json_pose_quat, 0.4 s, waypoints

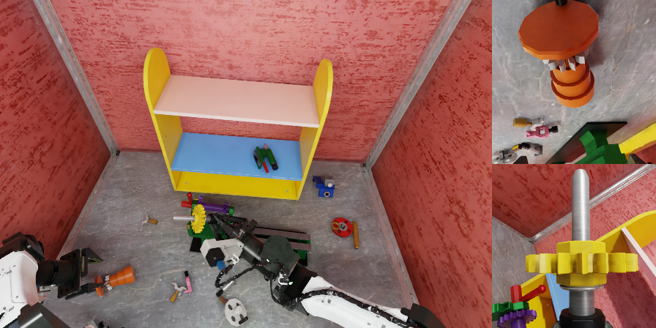R 257 37 301, 59 81 6, 40 -35 85, 27. L 168 365 130, 30 -39 -87, 93 33 17, 63. Camera -60 -33 882, 66 0 -75, 4 -100 3
{"right": {"position": [0.257, 0.037, 0.301], "rotation": [0.026, 0.385, 0.570, 0.726], "gripper": 0.027}, "left": {"position": [0.168, 0.365, 0.130], "rotation": [0.243, 0.574, 0.779, -0.069], "gripper": 0.063}}

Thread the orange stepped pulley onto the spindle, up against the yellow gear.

{"right": {"position": [0.257, 0.037, 0.299], "rotation": [0.026, 0.385, 0.569, 0.726], "gripper": 0.000}, "left": {"position": [0.164, 0.377, 0.119], "rotation": [0.228, 0.525, 0.814, -0.097]}}
